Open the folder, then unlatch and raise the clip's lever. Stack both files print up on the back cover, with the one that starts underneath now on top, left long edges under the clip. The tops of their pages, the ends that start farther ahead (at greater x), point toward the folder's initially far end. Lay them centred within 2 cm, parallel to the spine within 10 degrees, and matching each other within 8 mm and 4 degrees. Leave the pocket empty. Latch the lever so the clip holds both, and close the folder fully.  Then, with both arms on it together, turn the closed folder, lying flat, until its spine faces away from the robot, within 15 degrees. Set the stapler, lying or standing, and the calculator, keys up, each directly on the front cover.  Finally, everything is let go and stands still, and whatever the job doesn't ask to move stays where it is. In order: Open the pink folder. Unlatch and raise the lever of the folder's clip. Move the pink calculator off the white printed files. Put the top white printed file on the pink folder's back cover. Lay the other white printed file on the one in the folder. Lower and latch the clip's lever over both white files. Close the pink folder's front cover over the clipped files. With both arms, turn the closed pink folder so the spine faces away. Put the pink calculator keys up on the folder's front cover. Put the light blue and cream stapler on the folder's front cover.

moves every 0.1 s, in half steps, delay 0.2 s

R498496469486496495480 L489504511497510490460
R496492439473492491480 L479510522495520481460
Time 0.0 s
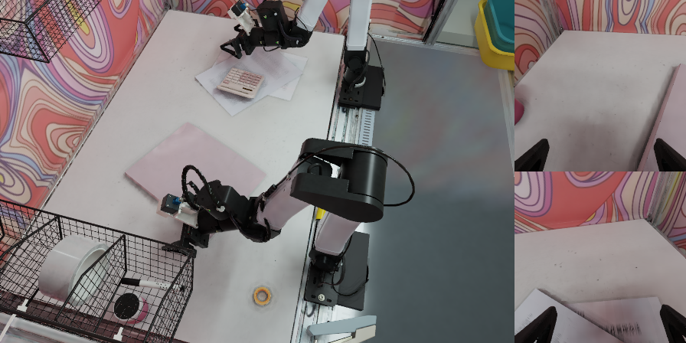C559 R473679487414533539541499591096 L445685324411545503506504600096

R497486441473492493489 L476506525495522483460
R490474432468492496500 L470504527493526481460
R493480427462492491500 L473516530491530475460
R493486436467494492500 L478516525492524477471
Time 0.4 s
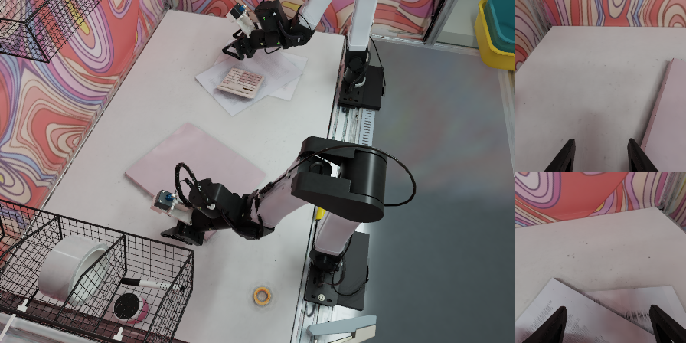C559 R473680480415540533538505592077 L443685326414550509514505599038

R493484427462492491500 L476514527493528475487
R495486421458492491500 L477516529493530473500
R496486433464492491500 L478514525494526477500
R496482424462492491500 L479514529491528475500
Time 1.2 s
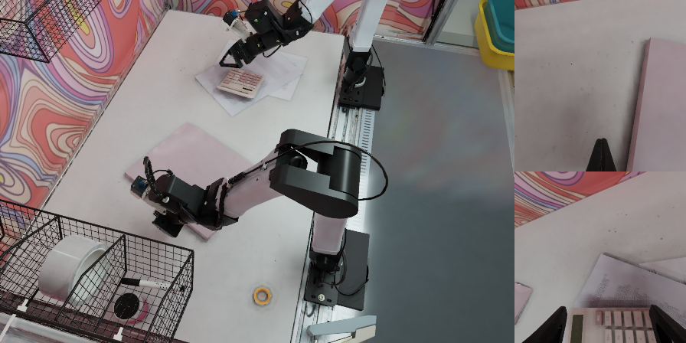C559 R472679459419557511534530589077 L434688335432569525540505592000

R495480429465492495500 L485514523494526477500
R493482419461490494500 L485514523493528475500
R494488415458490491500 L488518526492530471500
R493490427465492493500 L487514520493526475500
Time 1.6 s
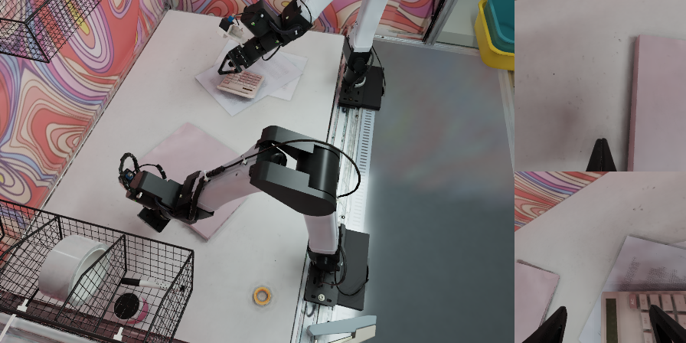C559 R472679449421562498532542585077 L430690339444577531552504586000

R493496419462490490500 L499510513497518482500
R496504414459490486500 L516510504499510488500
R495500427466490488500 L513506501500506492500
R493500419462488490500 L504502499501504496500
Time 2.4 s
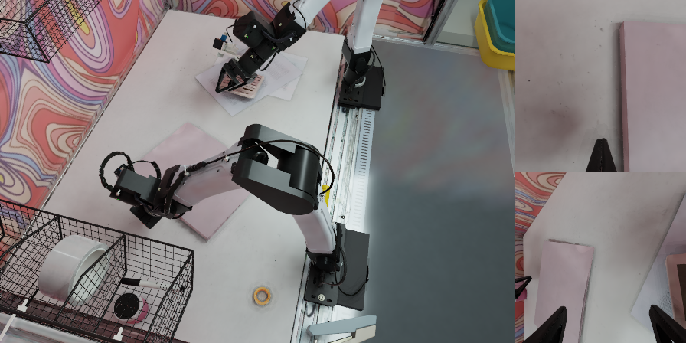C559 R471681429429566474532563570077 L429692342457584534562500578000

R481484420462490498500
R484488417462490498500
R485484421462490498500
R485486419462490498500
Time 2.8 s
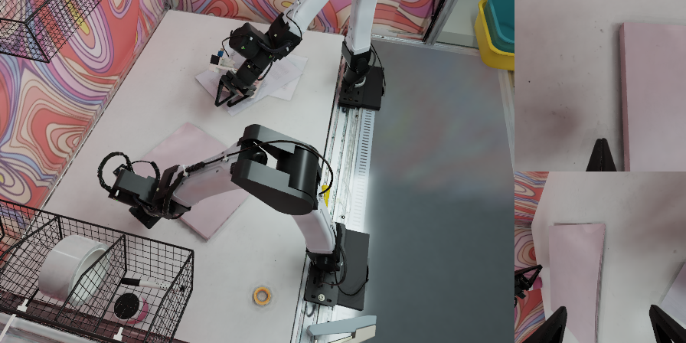C559 R472685417436565459535572560077 L429692342458584535562499578000

R485482438471490500500
R485478446474492503500
R485476450476492504500
R487480450476492504500
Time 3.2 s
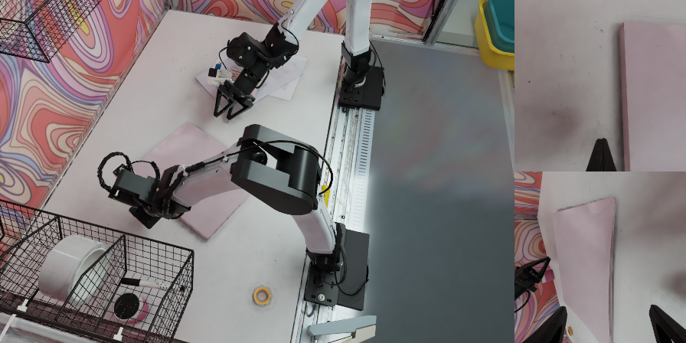C559 R471688409440561449537578550077 L429692342458584535562499578000

R489484451478492504500
R489482458480492503500
R490480461482492503500
R488478462485492504500
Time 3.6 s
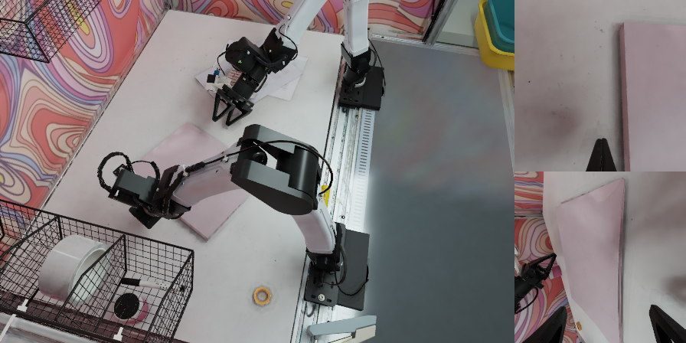C559 R471688404441558443538581544077 L429692342458584535562499578000

R490480461485492504500
R490482463486494504500
R492482471489494505500
R492480477491494505500
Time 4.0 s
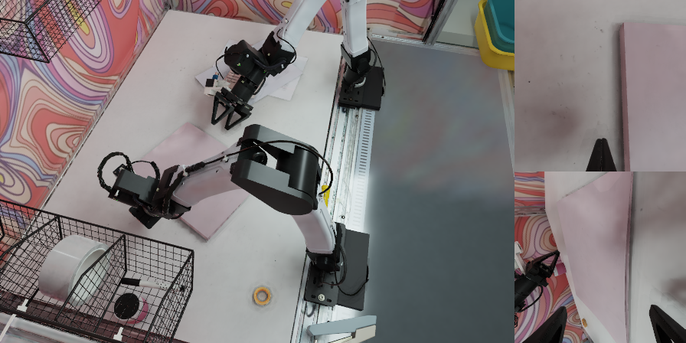C559 R470689401443556440538583541077 L429692342458584535562499578000

R491478482491494506500
R491480482493494506500
R491482484493496506500
R492484486495496505500
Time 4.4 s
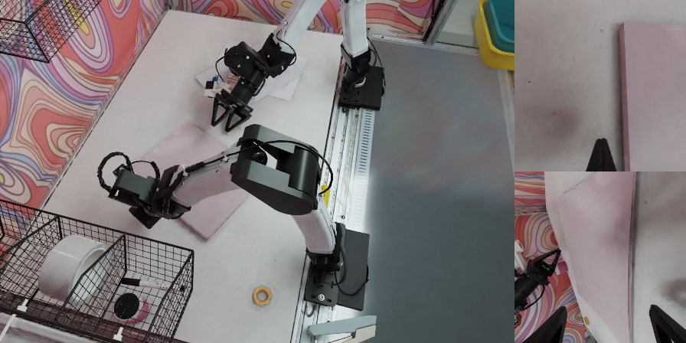C559 R470688400443555438538584539077 L429692342458584535562499578000

R497490490
R500496494
hold
hold
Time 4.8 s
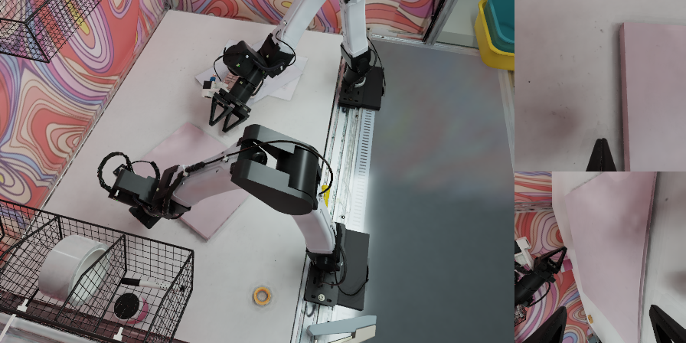C559 R469686398443552436536586538077 L429692342458584535562499578000

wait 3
R490514501500494500500 L498514509
R481526499500490500500 L496526516
R475532498500486500500 L497536519
R482520503502488501500 L500530516
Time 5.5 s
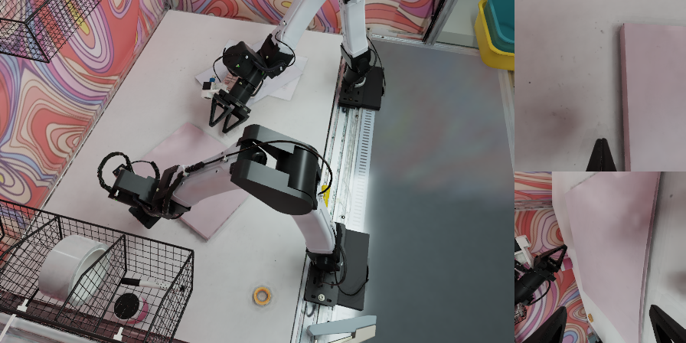C559 R469687397444552435535586538077 L428692342457583535562499578000

R486512504501492504500 L506526515
R494508502502494506500 L508524508
R496514501 L512528505
R497518503 L518536504
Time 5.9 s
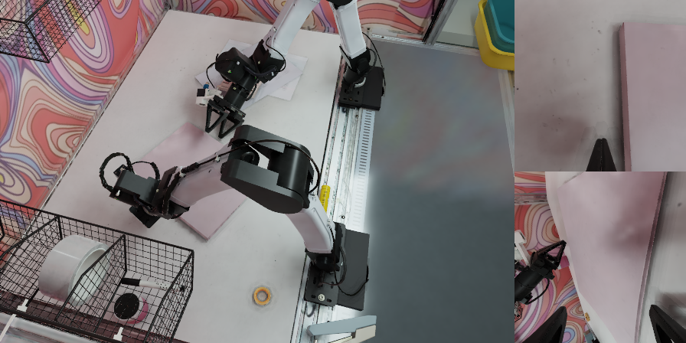C559 R466691396448552432535586539077 L427696344457583536563499578000

R495510503 L519532503497500495500
R495510505 L520532505497500495500
R497516505 L520530505
R497518505 L520532505
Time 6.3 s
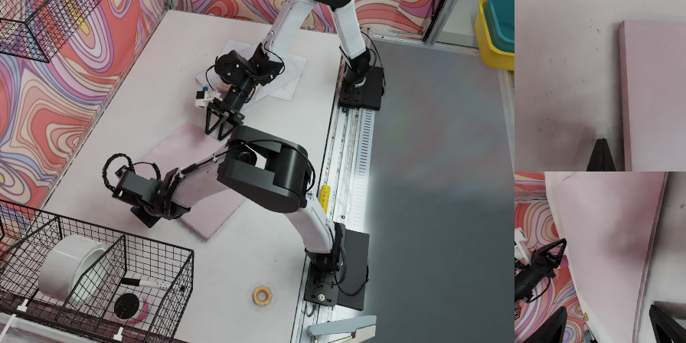C559 R465693395448551431533586538077 L427698345456582536562499578000

R500518506 L521530503497500495500
R501518510505500497500 L518524499497498495500
R503518510505500497500 L518520497497498495500
R503518512505500497500 L518518499497498495500
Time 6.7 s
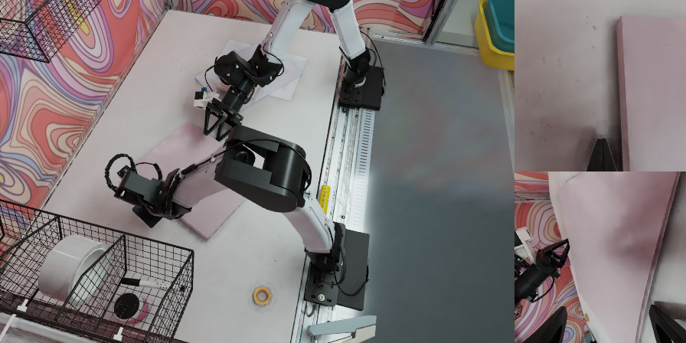C559 R464692395447549431531587538076 L427699346456582536563499578000

R505518511505500497500 L518518499497498495500
R506518509505500497500 L518518499497500495500
R506518507505500495500 L514516498
R506518507505502495500 L510510499
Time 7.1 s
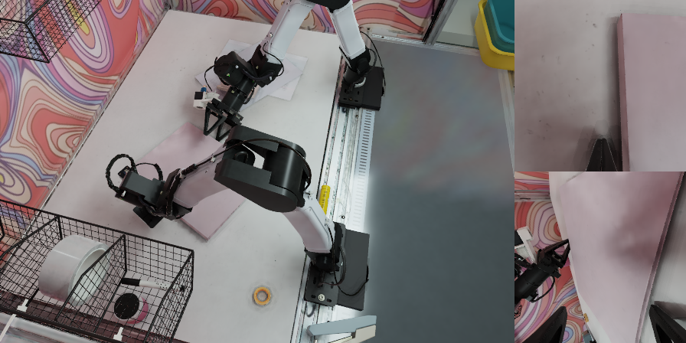C559 R464692394447549431530587538076 L428700346456583536562499578000

R506518507504502493500 L512510497
R506518507504502493500 L512510497
R506518507504502493500 L512510497
R503506503502502493500 L511502501
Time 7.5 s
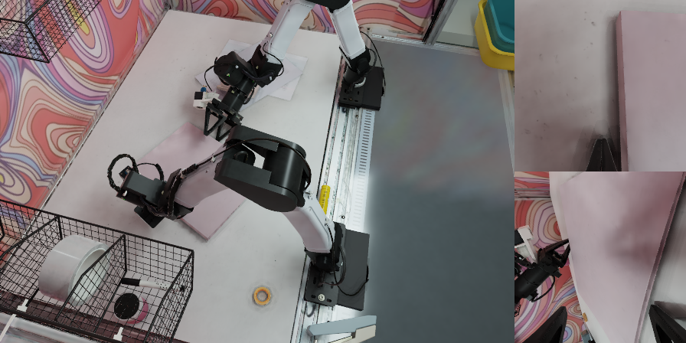C559 R464693394447549430529587539076 L428700346456582536563500578000

R502494499502502493500 L510494508
R496494493503502495500 L511496510
R492494486 L513496511
R488494485 L513496509
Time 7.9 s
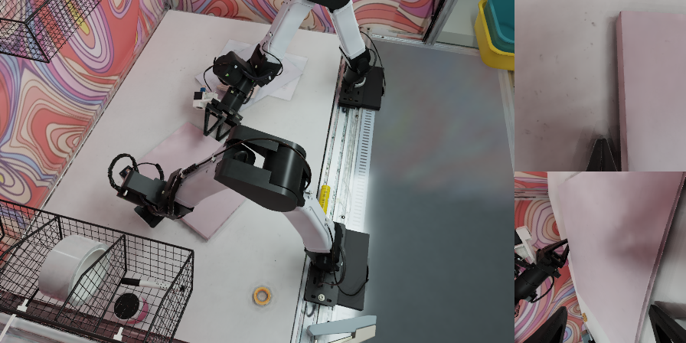C559 R464693394448550431531587540076 L428700346455582535562500578000

R485492481 L512496505
R489484482 L511496503
R494476485 L512496505500500494500
R495466483 L512496505500500494500
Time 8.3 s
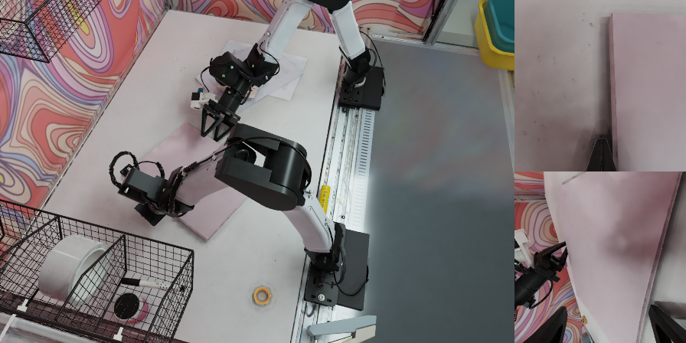C559 R462693394449552432533585541076 L428700347455583534562501578000

R493456483 L512496505
R492450477 L510496506
R489446474495502505500 L508496506
R488442472494502508500 L506496507
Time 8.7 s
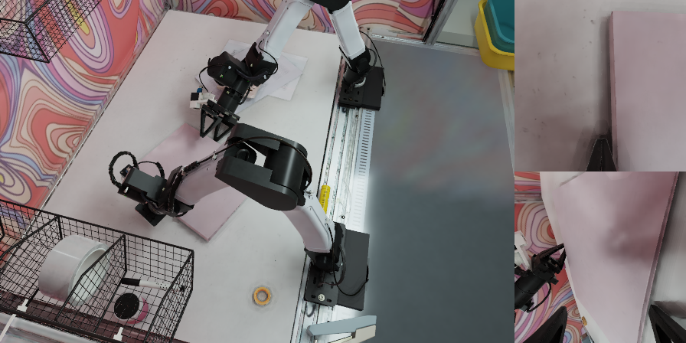C559 R462693394450554433535584542076 L428700346456584533561501579000

R485440469492500510500 L504496507
R484436465492500510500 L503496510
R481434460491498513500 L501496510
R478432458490498515500 L501496510
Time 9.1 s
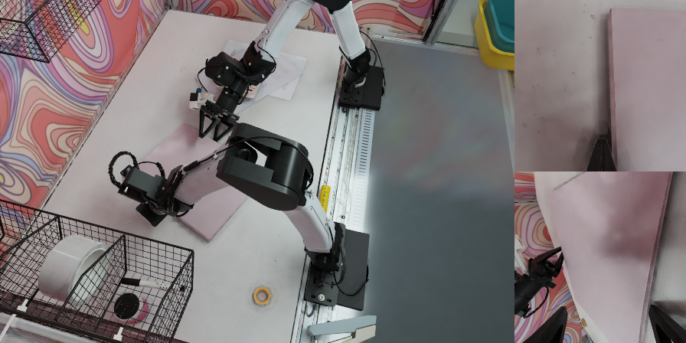C559 R462693394451557435538582543076 L429700346457584532561501579000

R481432460488498516500 L501496510
R481432460486496518500 L501496510
R481430460484496519500 L501496510
R481430460485496521500 L501496510
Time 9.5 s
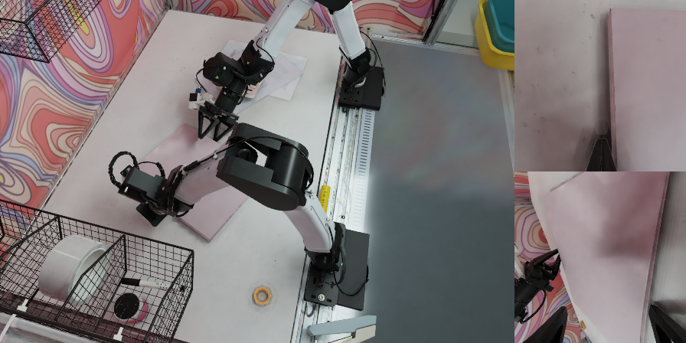C559 R462693393451560437541580545076 L429700346457584532561501579000

R481430460485496521500 L501496510
R481430460485496521500 L501496510
R481430460485496521500 L501496510
R481430460485496521500 L501496510
R493432475485496521500 L497482497
R503434487485496521500 L494470487
R511436495485496521500 L491462482504504501500
R511438495486496518500 L485464483505504505500
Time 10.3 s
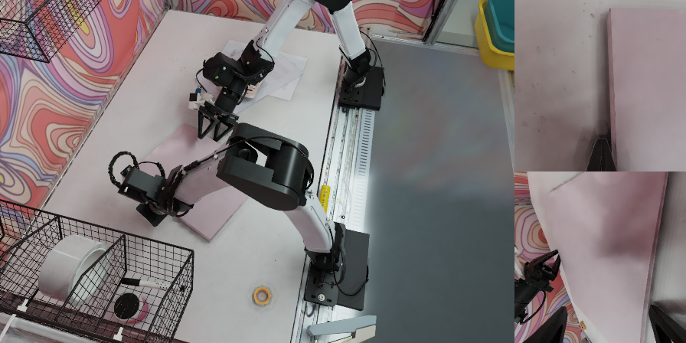C559 R462693393451560437541580545076 L430700345458585532561500579000

R508438498486496516500 L471458479505502511500
R506438500488496516500 L462454473504500515500
R509440502488496516500 L457450470503498518500
R508440506488496518500 L450446468501498520500
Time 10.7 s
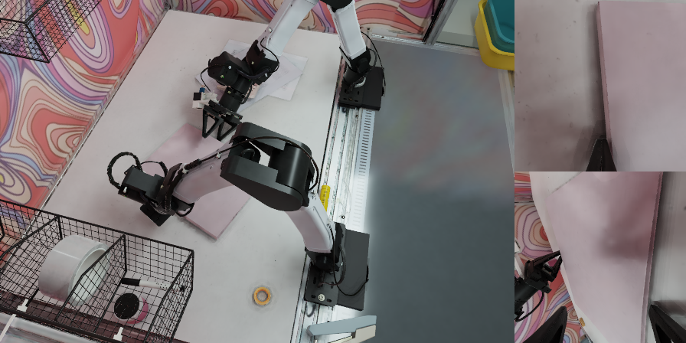C559 R464693394451559436539581544076 L434700346465587534563495577000

R505440505488496518500 L448446468500496523500
R503442505488496518500 L448446468500496523500
R503442503490496517500 L448448466500496523500
R500442500490496517500 L448452468500496523500
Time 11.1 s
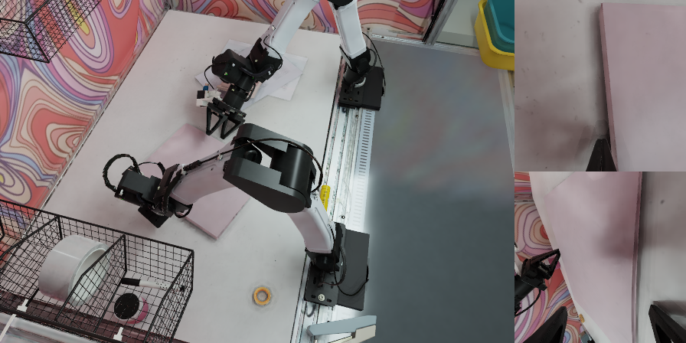C559 R467693396451558435540581543076 L434698344467587536563493577000

R497442497490496517500 L449456472500496523500
R496442493490496517500 L450458476500496523500
R496442493490498517500 L451460478500496523500
R494442493490498517500 L449460479500496523500
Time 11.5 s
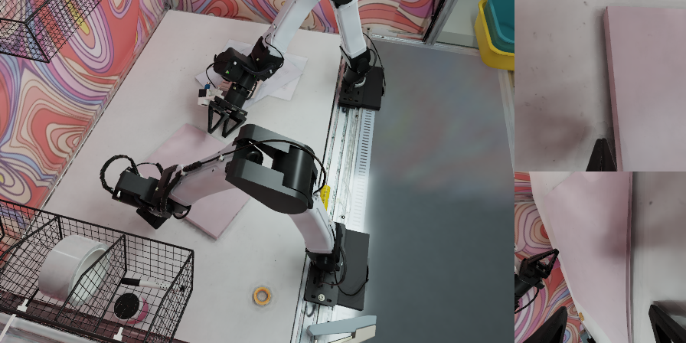C559 R468693398452558435540581543076 L434696343467587536563492577000

R494442493490498517500 L449458479500498523500
R489444490490498517500 L454462481500498523500
R489454490492498515500 L464472489499498519500
R492474494496498507500 L478486496499500513500
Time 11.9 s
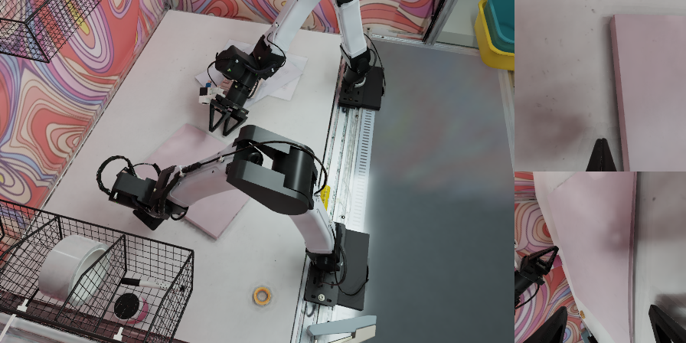C559 R468690397450556434537583542076 L431694341464586535563494578000

R497492497 L489498499
L495502497
L499504498
L501506498
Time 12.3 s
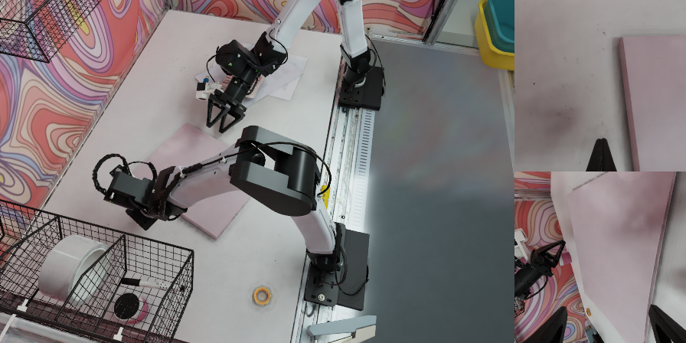C559 R467686396448552432532586540076 L428691341458583536563498577000

L501506498
L503506497
L503506497
L503506497
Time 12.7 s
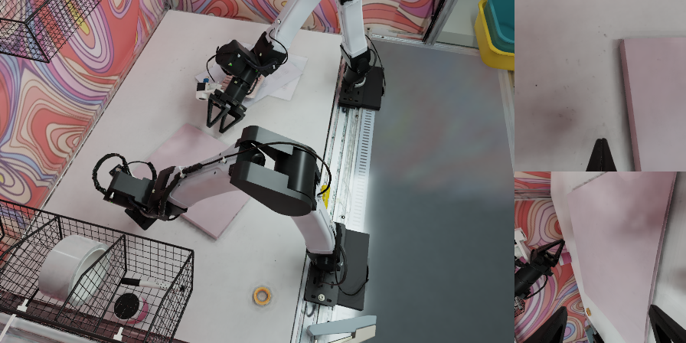C559 R467686396448552432532586540076 L427691341457583536563499577000

L504506499
L504506499
L504506499
L504506499
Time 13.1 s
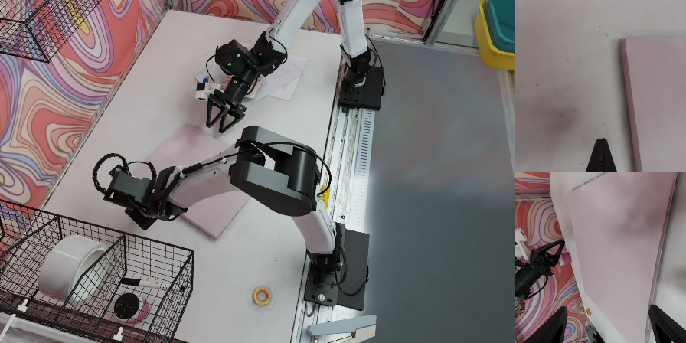C559 R467686396449552432533586540076 L427691340457583535563499578000

L504504499
L504504499
L504504499
L502504499
L504504499
R500512506500496500500 L516520504499494498500
R498520509500492500500 L527530509499490498500
R499526511500488500500 L534536512499486498500
R500534506501486502500 L523522517501488504500
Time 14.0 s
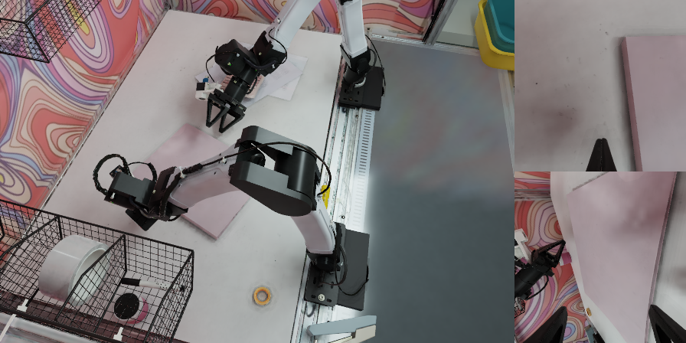C559 R467686397449552431533586540076 L428693340458584534562499579000

R504540499502488499500 L506504521503492510500
R506538492502490499500 L493496520503496512500
R503532489501492502500 L490494517503496512500
R499526488501494504500 L492498517503498510500
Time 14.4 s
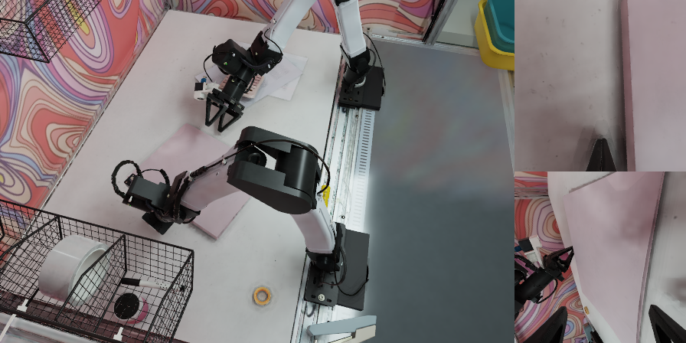C559 R466688399451552430532585541076 L434700340459586531558498582000

R497522490501496504500 L496500516502500506500
R497522490501496504500 L498504517
R498522492 L500508516
R498524492 L503512518
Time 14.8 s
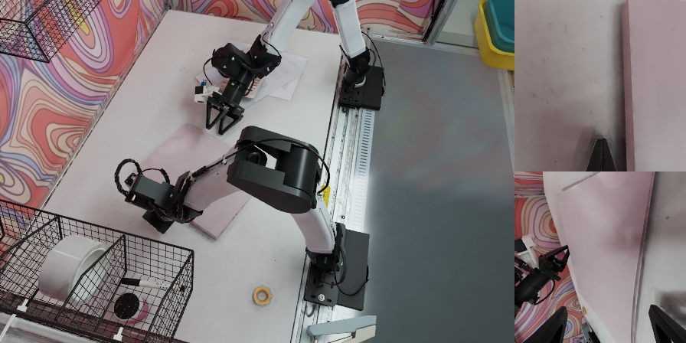C559 R466691399452552430533585541076 L433700341456584531556499583000

R500522492 L504514515
R500518492 L504512514
R500516492 L503512512
R502516491 L505512511
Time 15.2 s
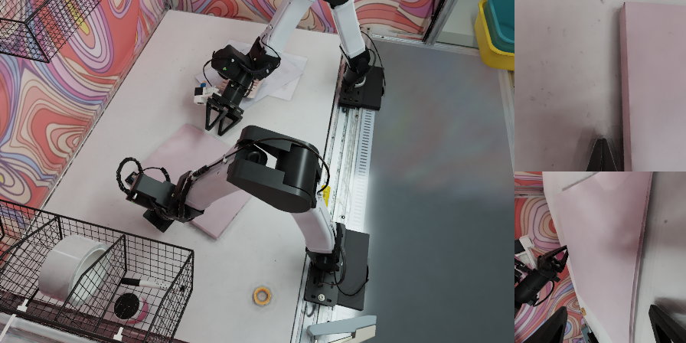C559 R466692399452552430532585541076 L433700342455584531556499583000

R502516493 L505512511
R502518493 L505512509
R504516493 L503510503
R505510495 L504508499
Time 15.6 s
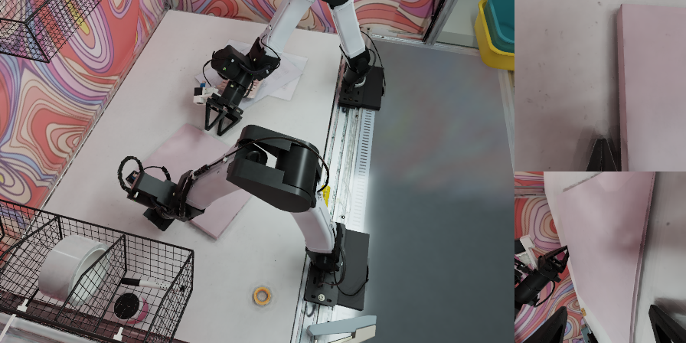C559 R465692398451551429532586541076 L433700343455583532557499582000

R505510497 L506508498
R506510498 L506508498
R506510500 L506508498
R506510500 L506508498
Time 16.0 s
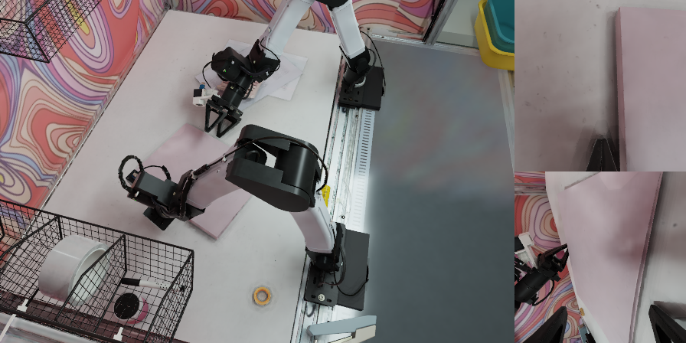C559 R465693398451550429529586541076 L433700343454583532557500582000

R507508502 L506508498
R507510502 L506508498
R506508500 L506508498
R507510502 L506508498
R506508500 L506508498
R505508503 L506506498
R505508503 L506506498
R505508503 L506508498
R504508501 L506508498
R504508501 L506506498
R504508501 L506508498
R504508501 L506508498
R504508501 L506506498
R504500499 L503500503
R501492496 L502494508
R496492486 L505494509
R492494479 L505494511
R487494476 L505494511
R482492478 L505494509
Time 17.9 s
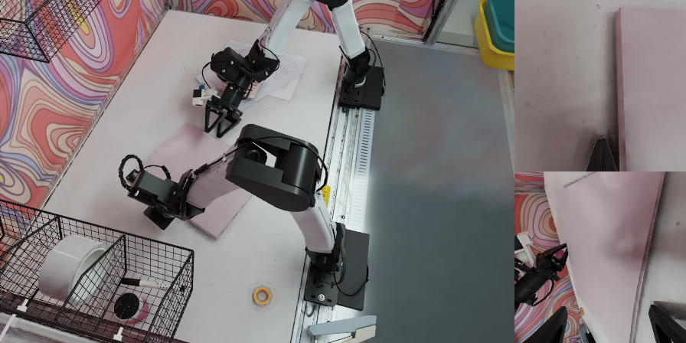C559 R465693397452551429530586542076 L433700344454583531556500583000

R480484489 L506494509
R482476496 L506494509
R483466498499506502500 L506494509
R482456496497506503500 L506494509
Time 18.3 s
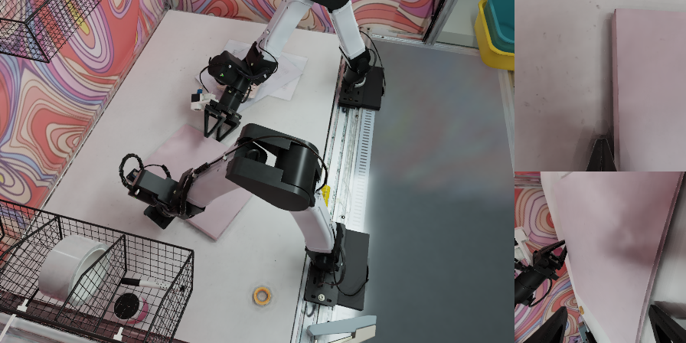C559 R465693393454552428530585543076 L433700344454583531556500583000

R480450493497506505500 L506494509
R478446489498504507500 L506494509
R478440487496504509500 L506494509
R475438484495504512500 L506494509
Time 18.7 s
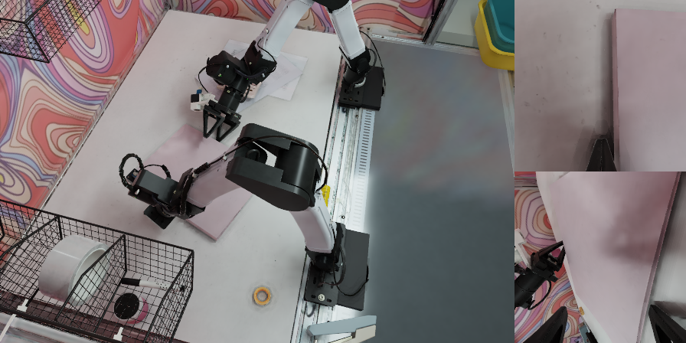C559 R465693393456555429533584544076 L433700344454583531556500583000

R471436483493504512500 L506494509
R467434478493504514500 L506494507
R467432476492504517500 L506494509
R467432478491502519500 L506496509
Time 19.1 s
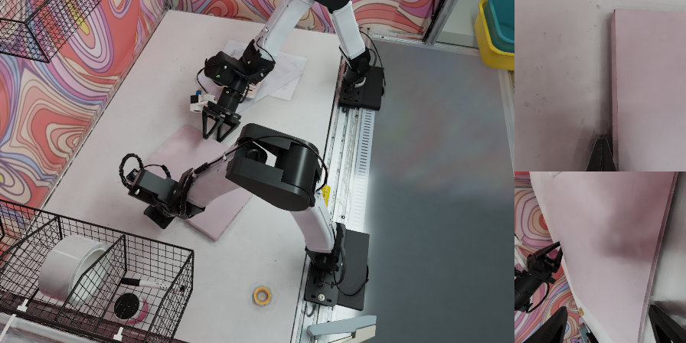C559 R465693393457557430536582545076 L433700344454583531556500583000

R467432478491502521500 L506494509
R469432477489500522500 L506494509
R469432477489500522500 L506494509
R469432477489500522500 L506496509
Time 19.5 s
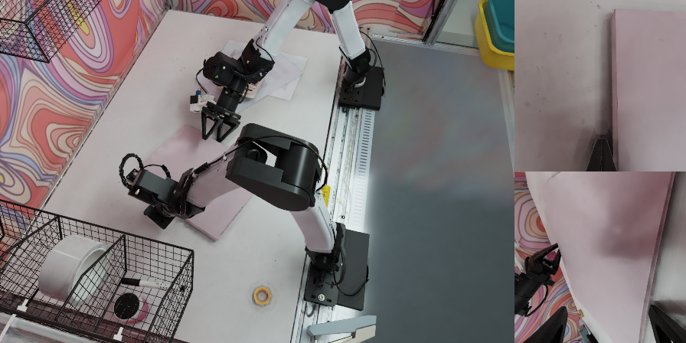C559 R464693392457559431538580546076 L433700344453583531556501583000

R470432479489500522500 L506496509
R469436484489500522500 L505494509
R469442494491502519500 L505494509
R475450498492502517500 L505496509
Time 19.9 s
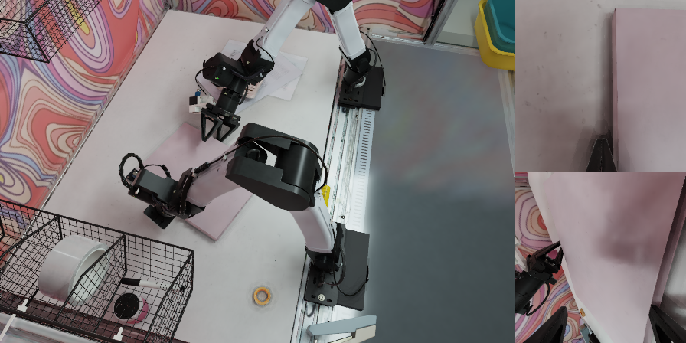C559 R464692390457558431537581545076 L433700344454583530556501583000

R484460500495502512500 L504494507
R488470503496500509500 L503496505
R493480504498500507500 L502496506
R497492503 L501496504
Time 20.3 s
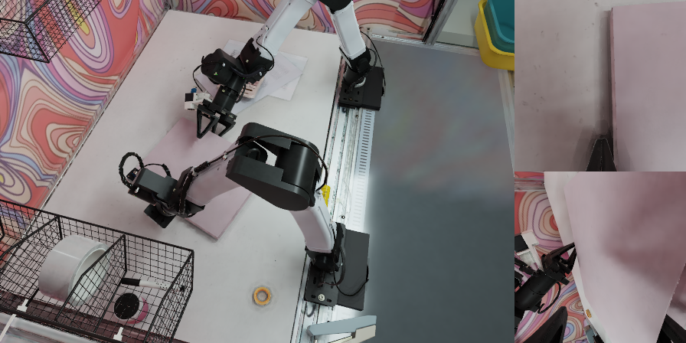C559 R461687389454553429532585543076 L433700344455584530556501583000

L501496504
R503506503 L501496504
R503506503 L501496504
R503506503 L501496502
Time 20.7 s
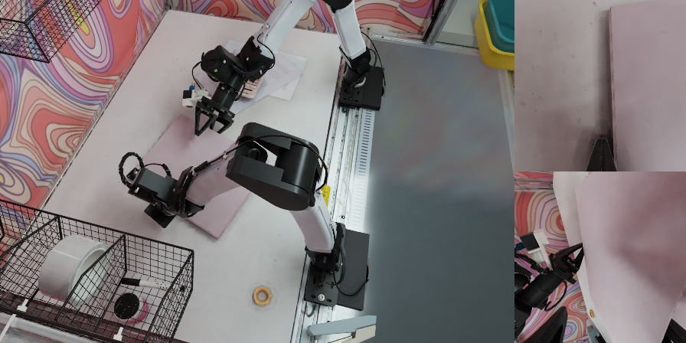C559 R460684388452551429529586542076 L433700344455584531556500583000

R504506501 L499496502
R504506501 L498496501
R504506501 L498496501
R504506501 L498496501
R504506501 L498496501
R504506501 L498496501
R504506501 L498496501
R504506501 L498496501
R502496501501500498460 L509470487
R502486499501500498460 L520446476
